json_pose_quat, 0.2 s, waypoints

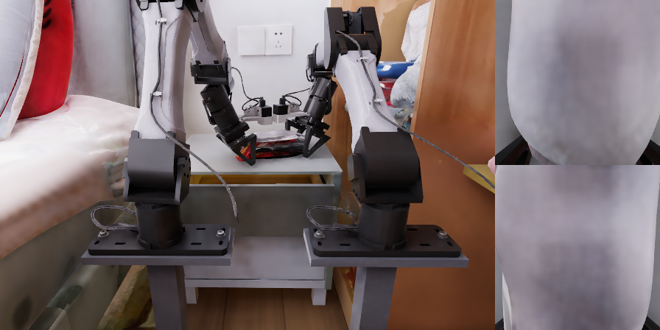R 448 -89 14, -18 40 -90, 92 39 -1, 92. L 392 55 14, 16 -39 -91, -92 -39 0, 92. Camera -416 13 285, 94 4 -35, 4 -100 -2
{"right": {"position": [0.448, -0.089, 0.014], "rotation": [0.188, -0.537, -0.814, -0.120], "gripper": 0.092}, "left": {"position": [0.392, 0.055, 0.014], "rotation": [0.119, 0.814, -0.541, 0.178], "gripper": 0.092}}

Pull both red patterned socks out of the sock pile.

{"right": {"position": [0.453, -0.092, 0.011], "rotation": [0.174, -0.541, -0.814, -0.117]}, "left": {"position": [0.390, 0.055, 0.012], "rotation": [0.122, 0.818, -0.537, 0.169]}}
